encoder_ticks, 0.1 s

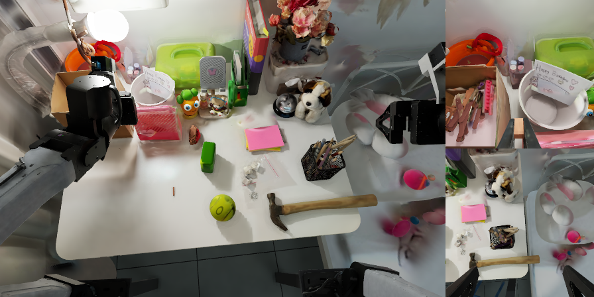R joints -12 77 98 -83 -6 -11, 281 -355 309, 49 0 -87, 0 -100 0, 95. L joints -18 88 58 -3 -15 -9, 445 214 181, 85 0 -53, -1 -100 -2, 10. Camera 55 -6 721, 41 -3 -91, -4 -100 2
1910,2924,3167,1109,1982,1923,95,1845,3055,2714,2009,1877,1949,10

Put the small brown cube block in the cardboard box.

1910,2924,3167,1109,1982,1923,95,1969,3081,2638,2371,1979,2034,0
